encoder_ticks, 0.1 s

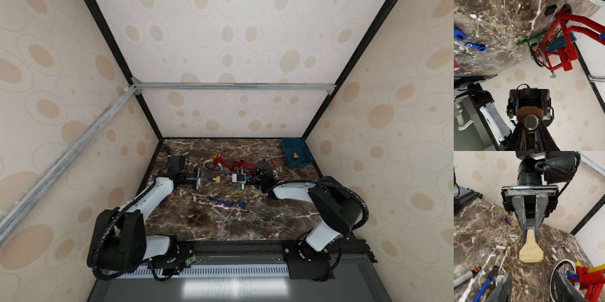R joints 36 101 44 45 -48 -36, 279 55 183, 8 99 -13, 89 -1 45, 46. L joints -7 79 46 -22 60 -99, 281 126 177, 18 -89 -41, 89 -2 45, 14. Camera -55 63 793, 65 -1 -76, -1 -100 1
2463,3199,2552,2557,1498,1634,46,1971,2951,2571,1800,2732,922,14

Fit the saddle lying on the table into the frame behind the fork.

2486,3219,2571,2564,1524,1642,47,1971,2952,2571,1800,2732,922,0
